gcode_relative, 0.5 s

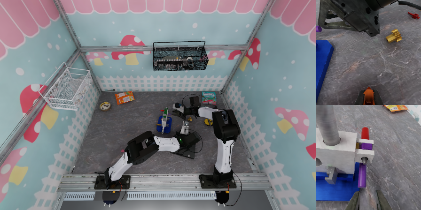R 451 -82 64, 24 84 -50, 97 -17 17, 23. L 311 -135 44, 84 -14 -52, -18 -98 -4, 11. Camera -125 46 876, 63 -1 -78, -1 -100 0

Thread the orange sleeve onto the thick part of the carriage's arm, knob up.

T1 G91 G1 X-20.4 Y-3.6 Z-4.5 A-1.0 B11.9 C-1.7 S23.0
T2 G91 G1 X-15.8 Y45.9 Z36.4 A-4.4 B7.8 C-6.9 S0.0
